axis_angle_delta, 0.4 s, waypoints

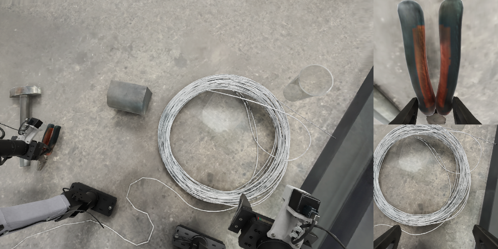R 270 -278 327, 49 -2 -87, -2 -100 0, 92. L 121 493 49, 0 0 -100, 7 -100 0, 46. Camera 340 -90 727, 11 9 -99, 35 -94 -4

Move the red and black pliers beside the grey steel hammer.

right position: 0.0 0.0 0.0
left position: 0.1 0.2 -2.1; rotation: -0.21 0.27 0.94 1.9; gripper: 0.8
